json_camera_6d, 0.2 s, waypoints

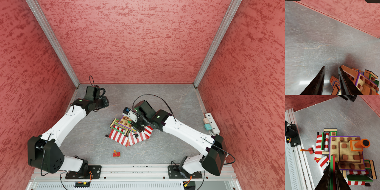R -61 168 749, -60 28 75, 40 -71 58, 7. L -251 51 857, 15 0 99, 94 -30 -14, 32. Camera 893, 1 -63 -77
{"right": {"position": [-0.061, 0.168, 0.749], "rotation": [-0.695, -0.649, -0.310, 0.402, -0.708, 0.580], "gripper": 0.007}, "left": {"position": [-0.251, 0.051, 0.857], "rotation": [-0.298, -0.954, 0.044, 0.943, -0.301, -0.141], "gripper": 0.032}}

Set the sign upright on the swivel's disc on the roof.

{"right": {"position": [-0.062, 0.169, 0.747], "rotation": [-0.732, -0.570, -0.374, 0.262, -0.741, 0.618], "gripper": 0.000}, "left": {"position": [-0.251, 0.051, 0.857], "rotation": [-0.297, -0.954, 0.045, 0.943, -0.301, -0.140], "gripper": 0.032}}
